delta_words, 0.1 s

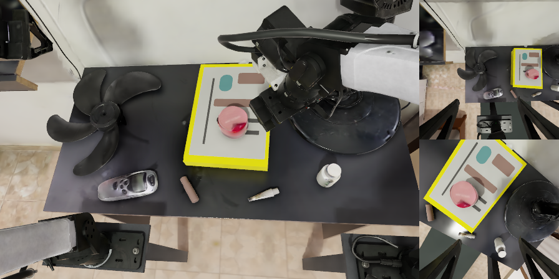R 88 514 296, -11 96 26, 86 -4 51, 92. L -331 292 306, 5 86 50, 100 -1 -8, 92. Camera 715, -11 91 41, 99 12 0

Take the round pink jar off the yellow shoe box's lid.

R left 26 down 7 away 10 tipaway 1 ccw 3
